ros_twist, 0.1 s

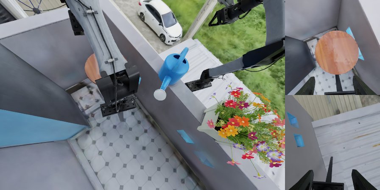R 256 -335 305, 42 4 -91, 6 -100 -2, 65. L 267 342 316, 46 -2 -89, -4 -100 0, 64. Camera -168 313 672, 28 -24 -93, -31 -94 15

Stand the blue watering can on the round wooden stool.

right_twist: {linear: {x: -0.072, y: 0.093, z: -0.028}, angular: {x: 0.02, y: 0.11, z: 0.22}}
right_gripper: {position: 0.064}
left_twist: {linear: {x: -0.053, y: -0.074, z: -0.002}, angular: {x: -0.10, y: 0.08, z: -0.19}}
left_gripper: {position: 0.064}
